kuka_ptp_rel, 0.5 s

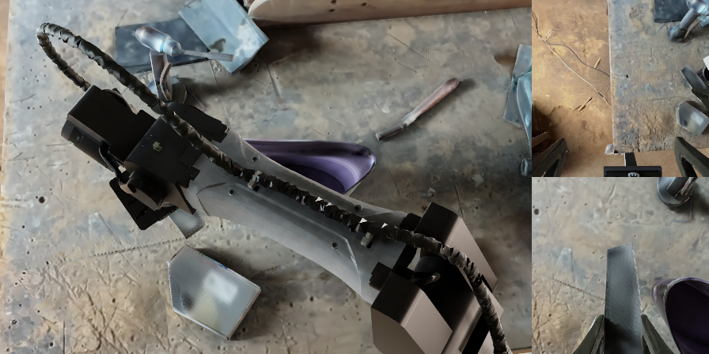R joints 53 130 120 -62 9 20, 329 117 109, 32 15 -94, 52 -85 4, 32. L joints 14 78 99 -85 6 12, 278 330 298, 45 0 -89, 0 -100 0, 93. Camera 2 1 859, 40 -1 -92, -7 -100 -2

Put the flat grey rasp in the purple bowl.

R: PTP_REL {A1 -16.65, A2 -11.51, A3 -16.23, A4 -3.89, A5 -20.19, A6 -47.85}
R: GRIP(0.0)
